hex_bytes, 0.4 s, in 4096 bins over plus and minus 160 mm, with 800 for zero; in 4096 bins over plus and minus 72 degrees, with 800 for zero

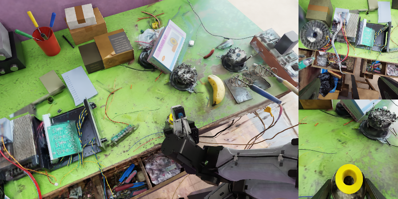R 86 666 248, -18 51 84, 97 -5 25, 53. L -294 386 -9, -29 86 43, 84 1 54, 92. Camera 701, 0 89 45, 100 0 0

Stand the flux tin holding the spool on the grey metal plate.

842D507565FB7F78FEDE6800800800800800800000
